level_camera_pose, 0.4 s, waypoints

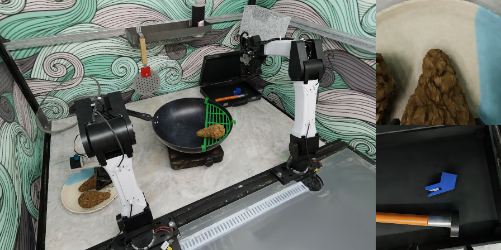R 299 529 1010, -11 86 49, 97 -1 23, 36. L -327 637 453, -52 82 -23, -41 0 91, 60. Camera 665, 0 64 77, 100 1 0
R575632502489586549597499523036 L418659363448582477459500591060

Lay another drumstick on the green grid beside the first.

R575632503489586549597499523037 L418659363448582477459500591051
